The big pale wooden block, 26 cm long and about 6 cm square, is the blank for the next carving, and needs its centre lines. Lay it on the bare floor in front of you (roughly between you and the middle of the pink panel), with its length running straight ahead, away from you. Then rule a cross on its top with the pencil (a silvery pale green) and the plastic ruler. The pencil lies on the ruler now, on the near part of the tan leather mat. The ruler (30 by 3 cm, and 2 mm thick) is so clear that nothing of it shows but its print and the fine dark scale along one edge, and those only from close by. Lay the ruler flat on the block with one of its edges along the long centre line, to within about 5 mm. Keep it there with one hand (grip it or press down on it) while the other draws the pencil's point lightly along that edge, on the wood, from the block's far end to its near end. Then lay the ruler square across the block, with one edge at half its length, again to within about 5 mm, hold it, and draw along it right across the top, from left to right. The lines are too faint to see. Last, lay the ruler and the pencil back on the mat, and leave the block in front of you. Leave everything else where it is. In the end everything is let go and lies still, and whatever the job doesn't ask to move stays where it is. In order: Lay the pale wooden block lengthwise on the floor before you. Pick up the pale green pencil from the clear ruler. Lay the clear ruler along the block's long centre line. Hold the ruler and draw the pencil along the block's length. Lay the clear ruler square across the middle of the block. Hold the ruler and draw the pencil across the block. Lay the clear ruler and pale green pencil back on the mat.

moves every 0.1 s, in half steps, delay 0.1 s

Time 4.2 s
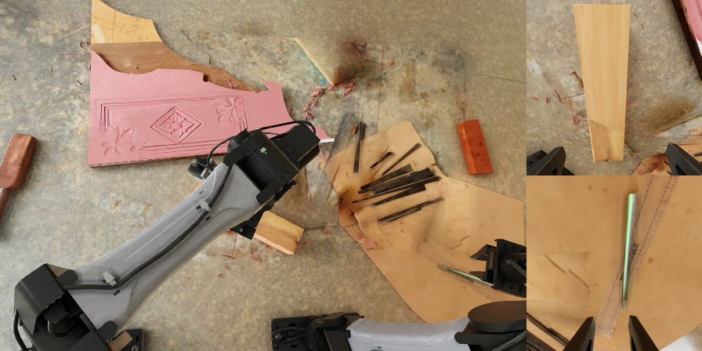C572 R645662247503600503471504404032 L511646278501600504543496590092

R489516485494504508500 L495508480492500504500
R489514485494504508500 L493506480492500506500
R489514485494504508500 L493506480492500506500
R487514485494504508500 L493506480492500506500
R487514485494504508500 L493506482492500506500
R487514485494504508500 L493506482492500506500
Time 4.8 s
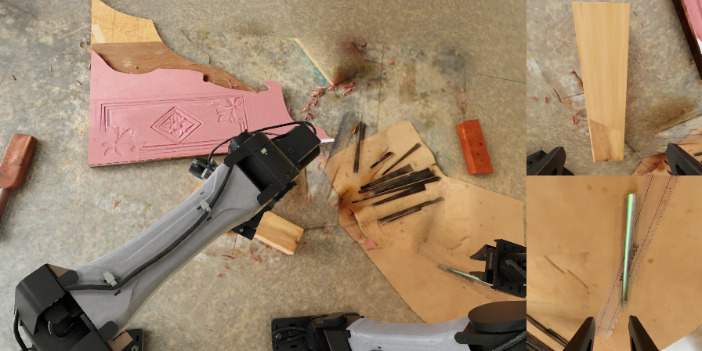C572 R645663247503600503471504404032 L512646278501600504543496590092

R489514485494504508500 L491506481492500506500
R489512485494504508500 L491506481492498506500
R489512485494504508500 L493506482492500506500
R489512487494504508500 L491506481492500506500
R489512487494504508500 L491506481492500506500
R489512487494502508500 L491506481492500506500
R489512487494502508500 L493506482492500506500
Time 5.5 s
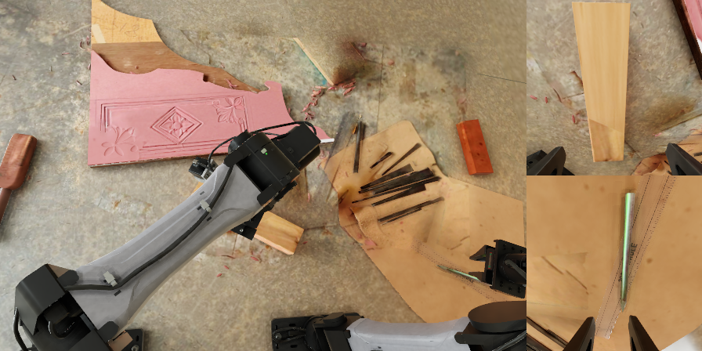C572 R645663246503600503470503405032 L512646277502600504543496590092

R489512487494502508500 L493506482492500506500
R489512487494502508500 L491506481492500506500
R489512487494502508500 L491506483492498506500
R489510487494502508500 L491506483492498506500
R489508489496502508500 L491506483492500506500
R490504491496502506500 L489506483492500506500
R490502493498502506500 L489506485492500506500
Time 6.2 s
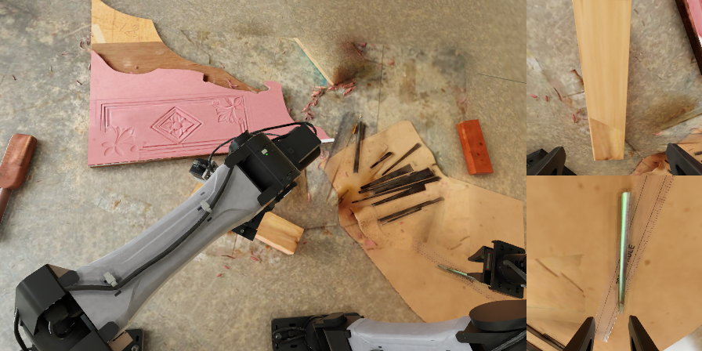C572 R644664246502600501470502405032 L512646277502600503543496590092

R490502493498502506500 L489506485494500506500
R490502493498502506500 L489506485494500506500
R490500493 L489506485494500506500
R490500493 L491504485494500506500
R490500495 L491502487494500506500
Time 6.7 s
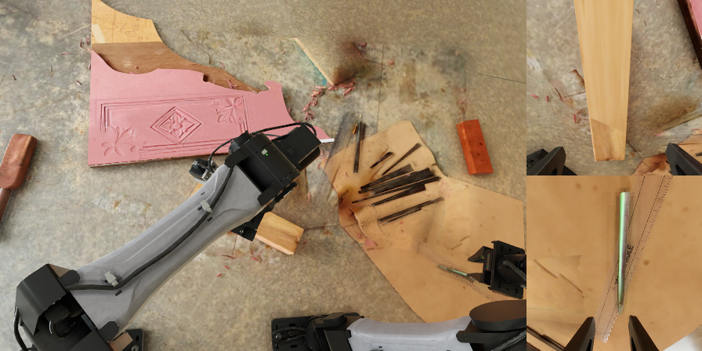C572 R644665245501600501469501405032 L512647277502600503543497590092

R490498495 L491502487494500506500
R490500495 L491502487494500506500
R490498495 L491508487494500506500
R490498495 L493514488494500506500
R490500495 L495528488494500504500
R490500495 L497544486496500504500
R490500495 L505562490
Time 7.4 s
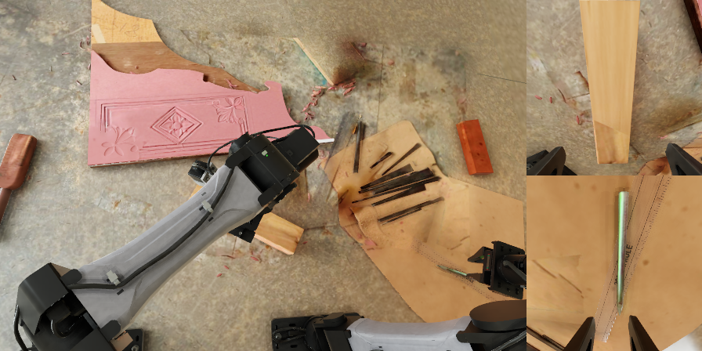C572 R644665245501600501469501405032 L511649275499600500543500590092

R490500495 L516566499
R490500495 L522566505504500494500
R492500496 L521568509504500494500
R494498498 L521566509504500494500
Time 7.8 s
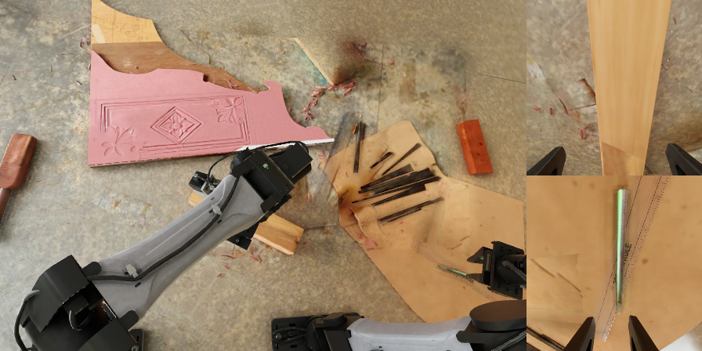C572 R644665245500600501469501405032 L510658273497600498543503590092

L519564509504500494500
L518558509
L515552511
L515546511
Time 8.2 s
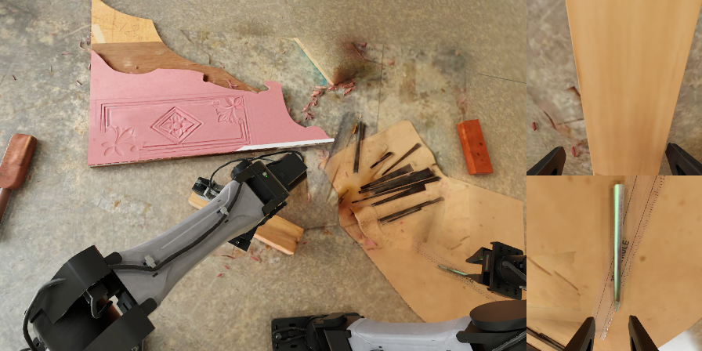C572 R643665245499600500469500405032 L511667273498600499544502590092

L512542509
L510534507
L510526505
L510518505500498498460
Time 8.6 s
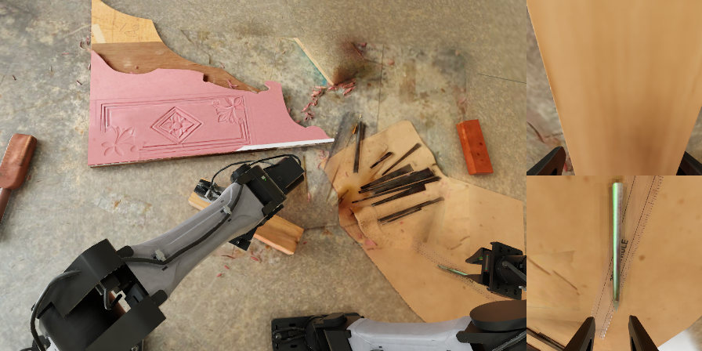C572 R643665245499600500469500405032 L511672274499600500544501590092

L508514504500498498460
L506514502500500500476
L504512500498500500490
L504512500498500500490
